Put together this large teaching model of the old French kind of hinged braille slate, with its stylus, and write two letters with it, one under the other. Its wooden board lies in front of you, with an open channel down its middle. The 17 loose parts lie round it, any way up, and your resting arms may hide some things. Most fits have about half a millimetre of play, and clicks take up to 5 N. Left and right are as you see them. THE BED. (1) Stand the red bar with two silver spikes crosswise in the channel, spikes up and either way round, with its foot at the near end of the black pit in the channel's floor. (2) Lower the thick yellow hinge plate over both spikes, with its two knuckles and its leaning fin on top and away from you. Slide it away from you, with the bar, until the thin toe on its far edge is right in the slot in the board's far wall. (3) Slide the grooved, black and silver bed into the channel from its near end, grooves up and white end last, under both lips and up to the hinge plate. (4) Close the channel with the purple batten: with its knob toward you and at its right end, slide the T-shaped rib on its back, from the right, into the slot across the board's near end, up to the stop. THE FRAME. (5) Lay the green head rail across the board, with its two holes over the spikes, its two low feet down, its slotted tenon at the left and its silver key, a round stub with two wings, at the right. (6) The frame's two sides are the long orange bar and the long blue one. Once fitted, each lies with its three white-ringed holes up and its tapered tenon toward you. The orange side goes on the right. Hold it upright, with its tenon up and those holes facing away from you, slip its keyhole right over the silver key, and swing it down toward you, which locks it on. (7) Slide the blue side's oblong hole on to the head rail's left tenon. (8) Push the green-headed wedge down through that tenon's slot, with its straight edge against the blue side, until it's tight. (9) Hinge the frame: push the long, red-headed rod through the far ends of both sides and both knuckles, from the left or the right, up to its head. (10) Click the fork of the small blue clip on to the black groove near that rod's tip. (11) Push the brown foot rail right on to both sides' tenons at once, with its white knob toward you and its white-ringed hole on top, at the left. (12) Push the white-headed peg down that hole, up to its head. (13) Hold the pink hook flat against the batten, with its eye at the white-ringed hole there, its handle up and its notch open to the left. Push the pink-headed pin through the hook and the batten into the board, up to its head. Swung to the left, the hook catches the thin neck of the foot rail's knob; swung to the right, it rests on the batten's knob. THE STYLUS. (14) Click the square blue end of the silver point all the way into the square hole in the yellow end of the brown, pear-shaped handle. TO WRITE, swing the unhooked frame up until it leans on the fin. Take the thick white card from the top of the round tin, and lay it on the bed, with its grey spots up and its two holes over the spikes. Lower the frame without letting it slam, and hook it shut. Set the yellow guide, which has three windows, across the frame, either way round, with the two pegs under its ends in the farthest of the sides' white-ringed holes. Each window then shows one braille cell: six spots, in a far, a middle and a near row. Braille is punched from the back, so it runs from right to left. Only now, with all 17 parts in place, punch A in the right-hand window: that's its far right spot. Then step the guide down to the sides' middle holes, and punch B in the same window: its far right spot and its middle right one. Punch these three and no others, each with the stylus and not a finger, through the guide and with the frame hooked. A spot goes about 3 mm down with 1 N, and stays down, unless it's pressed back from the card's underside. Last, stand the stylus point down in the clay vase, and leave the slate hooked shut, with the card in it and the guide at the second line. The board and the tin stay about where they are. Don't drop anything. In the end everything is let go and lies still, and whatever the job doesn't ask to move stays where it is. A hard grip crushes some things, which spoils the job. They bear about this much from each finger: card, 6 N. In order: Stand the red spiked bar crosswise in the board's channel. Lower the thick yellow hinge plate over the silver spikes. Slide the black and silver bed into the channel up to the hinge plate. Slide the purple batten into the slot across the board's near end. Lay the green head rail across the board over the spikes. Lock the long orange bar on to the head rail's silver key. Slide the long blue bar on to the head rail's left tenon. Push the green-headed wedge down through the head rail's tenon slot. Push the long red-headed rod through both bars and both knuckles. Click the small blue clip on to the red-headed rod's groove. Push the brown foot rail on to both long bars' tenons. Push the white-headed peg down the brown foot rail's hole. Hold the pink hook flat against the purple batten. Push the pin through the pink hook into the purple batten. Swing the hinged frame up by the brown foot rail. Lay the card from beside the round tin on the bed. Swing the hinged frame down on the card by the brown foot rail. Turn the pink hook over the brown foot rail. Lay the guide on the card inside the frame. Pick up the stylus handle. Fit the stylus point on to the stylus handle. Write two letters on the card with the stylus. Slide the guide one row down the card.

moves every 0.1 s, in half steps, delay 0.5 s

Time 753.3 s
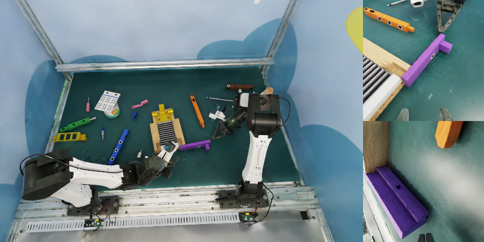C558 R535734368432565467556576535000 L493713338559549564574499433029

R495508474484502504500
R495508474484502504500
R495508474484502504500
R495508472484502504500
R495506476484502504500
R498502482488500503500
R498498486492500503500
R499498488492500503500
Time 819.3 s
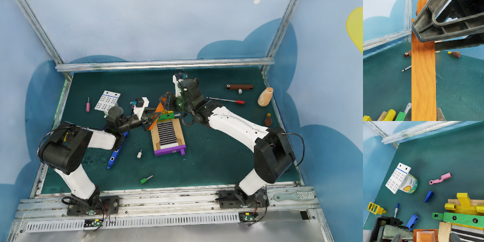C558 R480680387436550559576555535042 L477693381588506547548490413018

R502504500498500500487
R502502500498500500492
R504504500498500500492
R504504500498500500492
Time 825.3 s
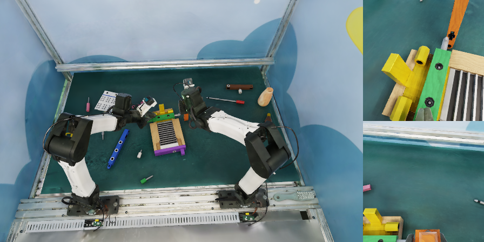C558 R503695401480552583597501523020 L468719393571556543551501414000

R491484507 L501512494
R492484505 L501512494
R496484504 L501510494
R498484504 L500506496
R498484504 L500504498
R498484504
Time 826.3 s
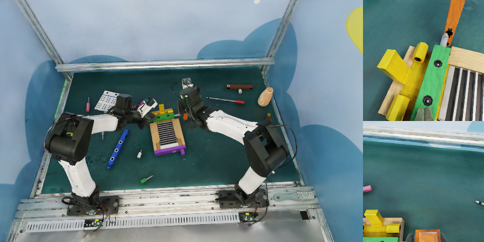C558 R502695402480552583597500523020 L468721392570558542551499414000

R496488502
R498488502
R498488502 L500496502
R498488502 L500496502
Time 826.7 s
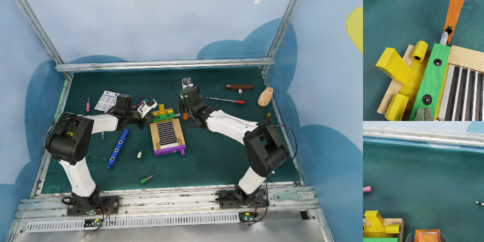C558 R502694402480551583597500523020 L468721392570558541551499414000

R498488502 L500496502
R498490502 L500496502
R498490502 L500496502
R498490502 L500496502
R498490502 L500496502
R498490502 L500496502
R498490502 L500496502
R500492502 L500498502
R500492502 L500500502
R500494502 L500504502
R500494502 L500508502
R500494502 L500510502
R500494502 L500510502
R500494502 L498514498500500500500
R500494502 L495520494496500502500
R500494502 L490538483489498505500
R500494502 L485554475483498510500
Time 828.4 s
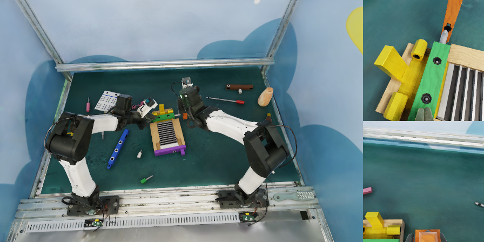C558 R502694402480551584597500523020 L468722392570559541551498414000

R500494502 L483564470479496510500
R500494502 L478572464475496513500
R500496500 L475578460472496515500
L475584456470494515500
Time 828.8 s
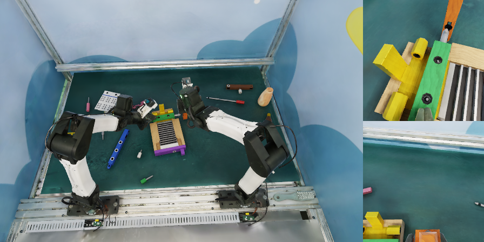C558 R502694402481551584597500523020 L468722392570559541551498414000

L473588453468494518500
L472592449466494518500
L470598445464494518500
L468602443462494520500
L467606439460494521500
L467606441460494521500
L467606441460494521500
L467606441460494521500
L467604441460494521500
L467604441460494521500
L467604441462494520500
L467604441462494520500
L467604441462494520500
L467606441460494521500
R498498500 L467606441460494521500
R496500498 L467606441460494521500
R494500499 L467604441460494521500
R490498497500500498490 L467604441460494521500
R492498499 L467604441462494520500
R492500501 L467604441462494520500
R496500502 L467604441462494520500
R496502504 L467606441460494521500
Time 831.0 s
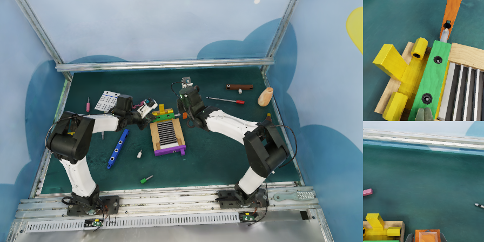C558 R502693402480550584597500523020 L468722392570559541551498414000

R496502504 L467606441460494521500
R496502502 L467606441460494521500
R496504502 L467604441460494521500
R496504502 L467604441460494521500
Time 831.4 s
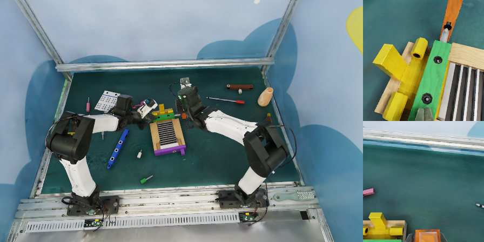C558 R501693401480550585597500523020 L468722392570559541551498414000

R498504502 L467604441462494520500
R498504502 L467604441462494520500
R498504502 L467604441462494520500
R498504502 L467604441460494521500
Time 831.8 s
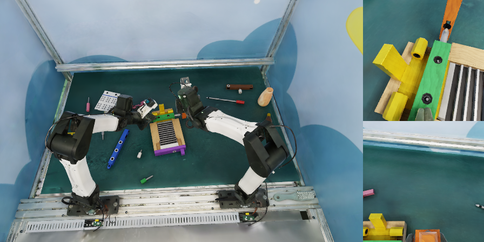C558 R501692402480549585597500523020 L468722392570559541551498414000

R498504502 L467606441460494521500
R498506502 L467606441460494521500
R500510502 L467604441462494520500
R500512500 L467604441460494521500
R500514500494500497490 L467606441460494521500
R500514500 L467606441460494521500
R500514500 L467604441462494520500
R502518500 L467604441462494520500
R502520498 L467604441460494521500
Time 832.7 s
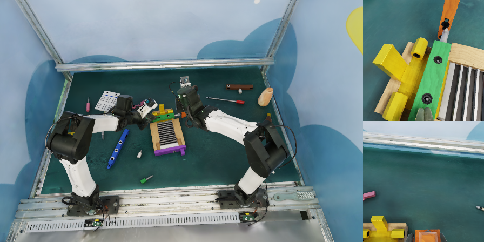C558 R500691402480548585597500523020 L468722392570559541551498414000

R502516500 L467606441460494521500
R500512500 L467606441460494521500
R500510500 L467604441462494520500
R500510500 L467604441462494520500
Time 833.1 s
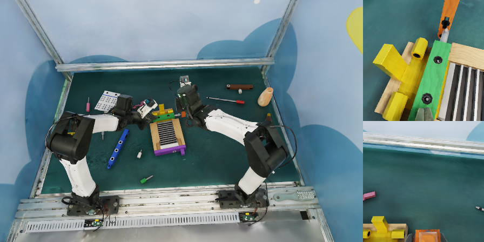C558 R500691402480549585597500523020 L468722392570559541551498414000

R500510500 L467604441460494521500
R500510500 L467606441460494521500
R500508500 L467606441460494521500
R498504500 L467604441462494520500
R498504500 L467604441460494521500
R496506500 L467604441460494521500
R498506498 L467604441460494521500
R498506498 L467604441462494520500
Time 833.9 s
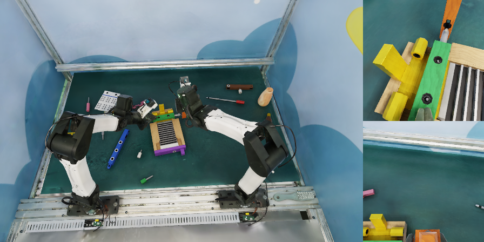C558 R500692402481550584597499523020 L468722392570559541551498414000

R498504498 L467604441462494520500
R498504498 L467604441462494520500
R498504498 L467606441460494521500
R498504498 L467606441460494521500
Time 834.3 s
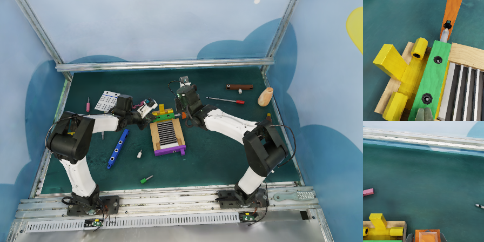C558 R500692402481551584597499523020 L468722392570559541551498414000

R498504498 L467606441460494521500
R498504498 L467604441460494521500
R498504500 L467604441460494521500
L467604441462494520500
L467604441462494520500
L467604441462494520500
L467606441460494521500
L467606441460494521500
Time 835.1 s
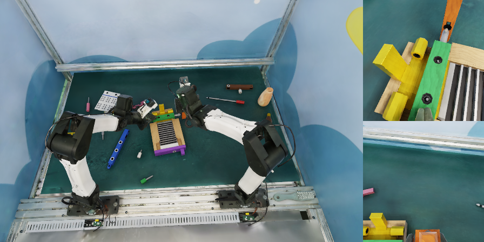C558 R500692402481551584597499523020 L468722392570559541551498414000

L467606441460494521500
R498500500 L467604441460494521500
R496500498 L467604441460494521500
R492500499 L467604441460494521500
R492498497 L467604441462494520500
R492496499 L467604441462494520500
R494494501 L467604441462494520500
R494494503 L467604441460494521500
R494494503 L467606441460494521500
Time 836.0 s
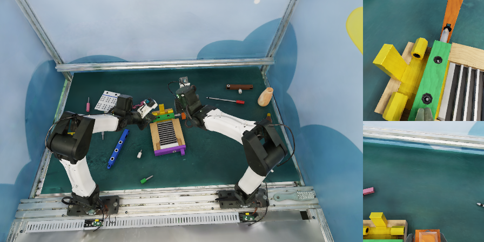C558 R499693402481551584597499523020 L468722392570559541551498414000

R496492502 L467604441460494521500
R496492500 L467604441460494521500
R496490500 L467604441462494520500
R496490500 L467604441462494520500
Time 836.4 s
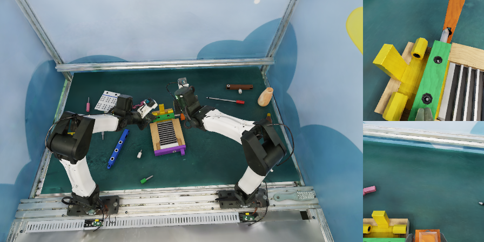C558 R499694401481552583597499523020 L468722392570559541551498414000

R496490500 L467604441462494520500
R496490500 L467606441460494521500
R496492500 L467606441460494521500
R496492500 L467606441460494521500
R496492500 L467604441460494521500
R496494500 L467604441460494521500
R496494500 L467604441462494520500
R496496500 L467604441462494520500
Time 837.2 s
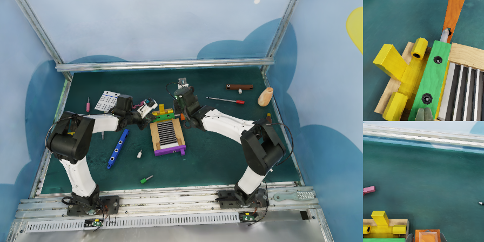C558 R498694401481552584597498523020 L468722392570559541551498414000

R496494500 L467604441462494520500
R496494500 L467606441460494521500
R496494500 L467606441460494521500
R496496500 L467606441460494521500
R496496500 L467606441460494521500
R498496500 L467604441460494521500
L467604441460494521500
L467604441462494520500
L467604441462494520500
R494498499500498504490 L467604441462494520500
R488496497 L467606441460494521500
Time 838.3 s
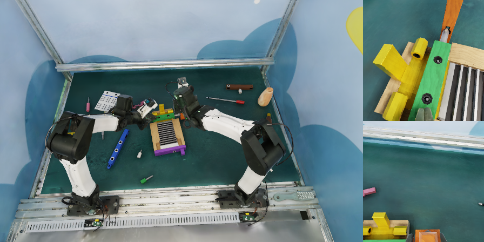C558 R498693401481551584597499522020 L468722392570559541551498414000

R481494496501496508490 L467606439460494521500
R479494496501496508490 L467606441460494521500
R477498496501496506490 L467606441460494521500
R477496496501496506490 L467606441460494521500
R476496499 L467604441460494521500
R478496498 L467604441460494521500
R478496498 L467604441462494520500
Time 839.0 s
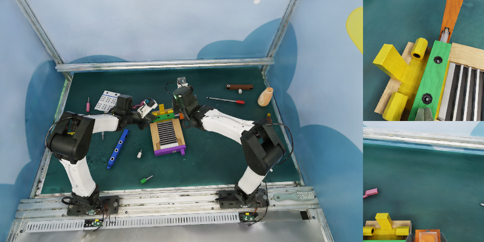C558 R497692401480551584597500523020 L468722392570559541551498414000

R477496496 L467604441462494520500
R475496497 L467604441462494520500
R475496497 L467604441460494521500
R477496496 L465606439460494521500
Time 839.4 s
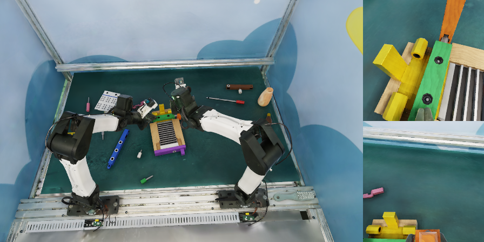C558 R494693400478551583597502524020 L468722392570559541551498414000

R488500499500502500490 L465606439460494521500
R496502500500504498490 L467604441460494521500
R496502502 L467604441460494521500
R496502500 L467604441460494521500
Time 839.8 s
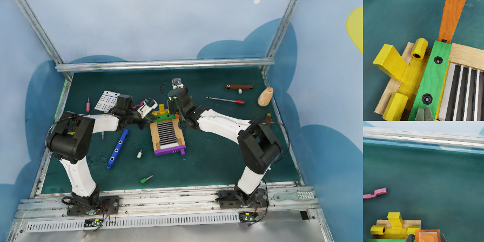C558 R492693400478551583597501524020 L468722392570559541551499414000

R498502500 L467604441462494520500
L467604441462494520500
L467604441462494520500
L465604441460494521500
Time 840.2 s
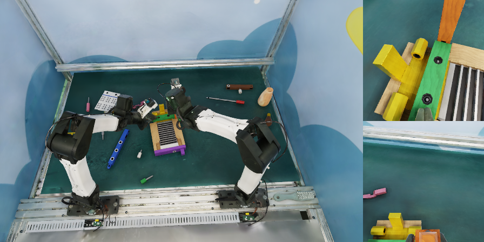C558 R491693400480551584597500523020 L468722392570559541551499414000

R496502500 L465606439460494521500
R496502500 L465604439460494521500
L467604441460494521500
L467604439460494521500
L467604441462494520500
L467604441462494520500
L467604441460494521500
L467604439460494521500
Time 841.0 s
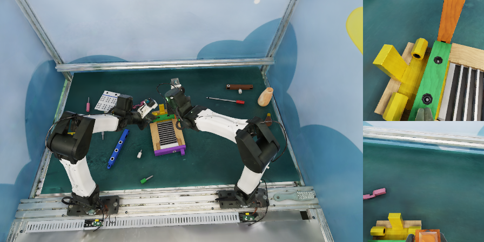C558 R491693400481551584597499522020 L468722392570559541551499414000

R487508489496494504509 L465604441460494521500
R473514479493490509500 L467604441462494520500
R476512481493490507500 L467604441462494520500
R478512480493490507500 L467604441460494521500
R479512472489490505500 L465604439460494521500
R482514464485490506500 L467604439460494521500
R485516453480490504500 L467604441462494520500
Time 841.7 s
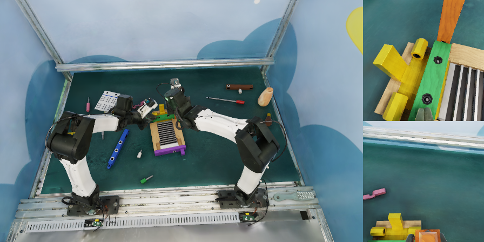C558 R491693400481551584598499522020 L468722392570558541551499414000

R486516445478488502500 L467604441460494521500
R489518435474488501500 L467604441460494521500
R490522431470488499500 L465604441460494521500
R497528422466488498500 L465604441460494521500
R502534413461488496500 L467604441460494521500
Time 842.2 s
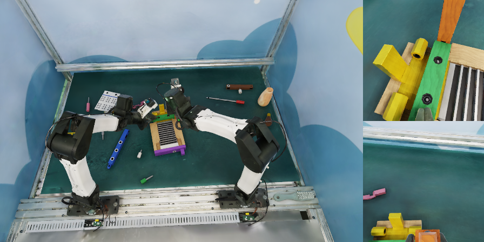C558 R491693400482551584598500521020 L468722392570558541551499414000

R513546402455488493500 L467604441460494521500
R523558397450490487500 L467604441460494521500
R531570398446494486500 L467604441460494521500
R539578397444494482500 L467604441460494521500
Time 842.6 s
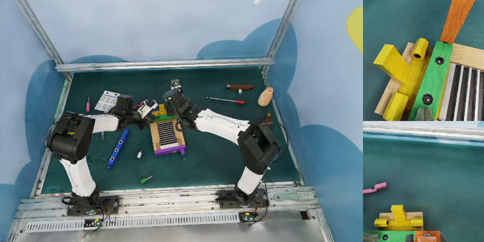C558 R491693396483556581598501520021 L468722392570558541551499414000

R539586399444494482500 L467604441460494521500
R539594401441494480500 L467604441460494521500
R538600409441494480500 L467604441460494521500
R537606415441494480500 L465604441460494521500
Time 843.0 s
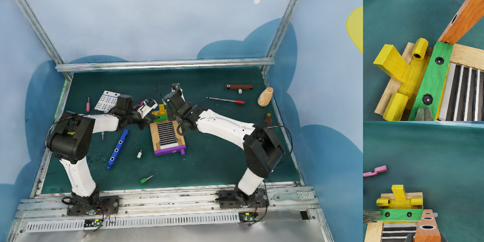C558 R493695388484565574598501520021 L468722392570558541551499414000

R534610424444494482500 L467604441460494521500
R533610434446496482500 L467604441460494521500
R528588447456496487500 L467604441460494521500
R525574455462494488500 L467604441460494521500
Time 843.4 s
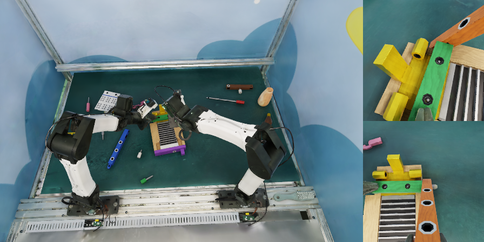C558 R495702379486577562598502519020 L468722392570558541551499414000

R522562461467494492500 L467604441460494521500
R520554466473494493500 L467604441460494521500
R519550468475494493500 L467604441460494521500
R519546472475494493500 L467604441460494521500
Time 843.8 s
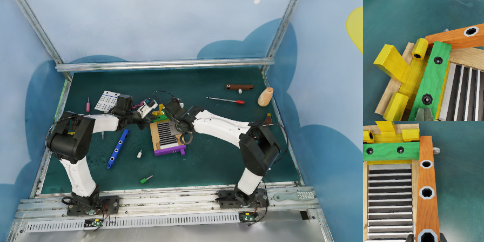C558 R497713372490589545598501520020 L468722392570558541551499414000

R519542474477494492500 L467604441460494521500
R519542474477494492500 L467604441460494521500
R518534478481494494500 L467604441460494521500
R518534478481494494500 L467604441460494521500
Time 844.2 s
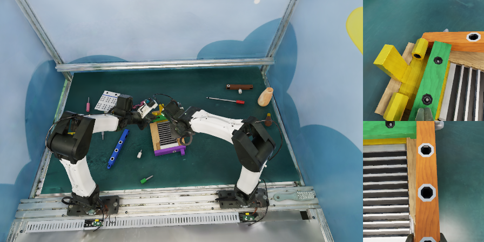C558 R497719369492593536598501519020 L468722392570558541551499414000

R518536480479492492500 L467604441460494521500
R518532480481492492500 L467604441460494521500
R518526482483492494500 L467604441460494521500
R518516482485492496500 L467604441460494521500
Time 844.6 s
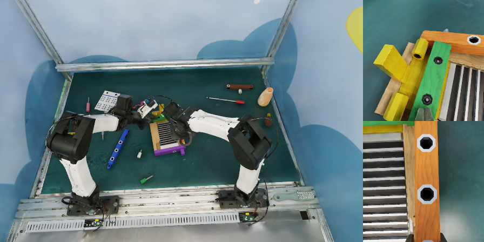C558 R498723368493595531598501519020 L468722392570558541551499414000

R518514482487492495500 L467604441460494521500
R518514482487492493500 L467604441460494521500
R518512482489492493500 L467604441460494521500
R518512482489494493500 L467604441460494521500
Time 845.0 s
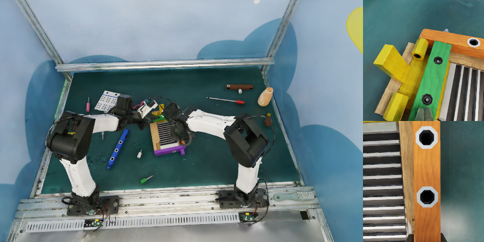C558 R498727367494596527598501519020 L468722392570558541551499414000

R518512484489494493500 L467604441460494521500
R518512484489494493500 L467604441460494521500
R518512484489494493500 L467604441460494521500
R518512484489494493500 L467604441460494521500
R518512484489494495500 L467604441460494521500
R518512484489494495500 L467604441460494521500
R516510484489494495500 L467604441460494521500
R518512484489494495500 L467604441460494521500
R516510482489494493500 L467604441460494521500
R516510482489494493500 L467604441460494521500
R516510482489494493500 L467604441460494521500
R518510484489494495500 L467604441460494521500
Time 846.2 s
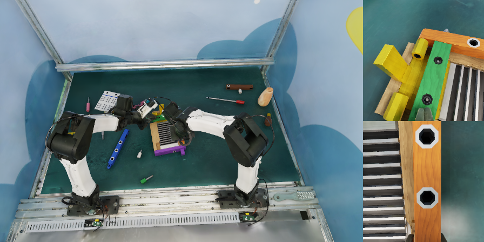C558 R498727367494596526598501519020 L468722392570558541551499414000

R516510484491494495500 L467604441460494521500
R516510484491494495500 L467604441460494521500
R516510484491494495500 L467604441460494521500
R516510482491494495500 L467604441460494521500
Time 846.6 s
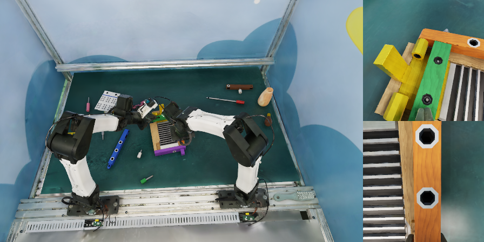C558 R498727367494597525598501519020 L468722392570558541551499414000

R516510482491494495500 L467604441460494521500
R516510484491494495500 L467604441460494521500
R516510484491494495500 L467604441460494521500
R516510484491494495500 L467604441460494521500
R513508489494496497500 L465604441460494521500
R507506493496498496500 L467604441460494521500
R504504498498498498500 L467604441460494521500
R500502500500500500500 L467604441460494521500
R504506502 L467604441460494521500
R506508503 L467604441460494521500
R508510503 L467604441460494521500
R508512503 L467604441460494521500
R508512503 L467604441460494521500
R508512503 L467604441460494521500
R508512503 L467604441460494521500
R508512503 L467604441460494521500
R506510501 L467604441460494521500
R506506501 L465604441460494521500
R506504501 L467604441460494521500
R504502502 L467604441460494521500
R504502502 L467604439460494521500
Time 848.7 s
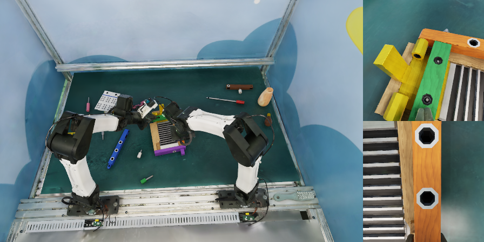C558 R498728367493597525598502519020 L468722392570558541551499414000

R504500502 L467604441460494521500
R504500502 L467604441460494521500
R506500501 L467604441460494521500
R504500502 L467604441460494521500
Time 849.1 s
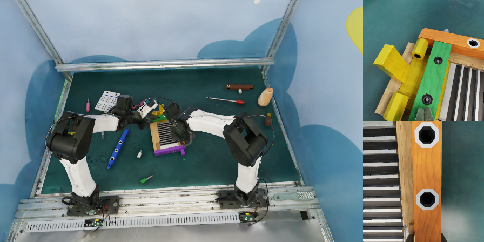C558 R498728367493597525598502520020 L468722392570558541551499414000

R506500501 L467604441460494521500
R504500502 L465604441460494521500
R504500502 L467604441460494521500
R504500502 L467604441460494521500
R504500502 L467604439460494521500
R504500502 L467604441460494521500
R504500502 L467604441460494521500
R504500502 L467604441460494521500
L467604441460494521500
L467604441460494521500
L467604441460494521500
L467604441460494521500
R506500497500500498514 L473570461472494515500
R505502493500500496507 L481538478483494510500
R507502489497498494500 L489512489493496507500
R510504485495498492500 L496488500500498502500
R510496483495498492500 L492466505504498500500
R510490481495498492500 L491446509510498497500
R510472479495498494500 L479442496506496499500
R509456475495498494500 L468442485502496500500
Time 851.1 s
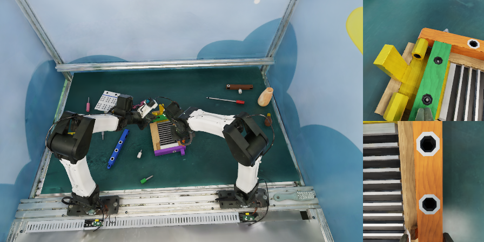C558 R498728369491596526598504520029 L468722392570559541551499414000

R509448477 L448446482492484505500
R506442479 L434454481483474510500
R506452481 L412480466464456520500
R504464481 L394504451451440528500
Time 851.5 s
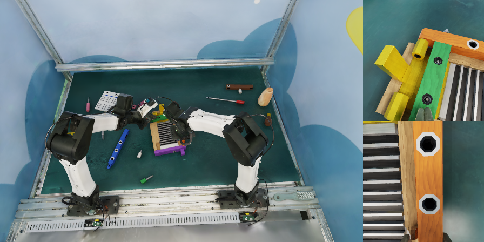C558 R498728368492596526598503520028 L468721392570559541551498414000

R504472481 L373536426438428537500
R502474484 L358562403430420542500
R502474486 L355570393435422546538
R500472486 L357570387439424547538
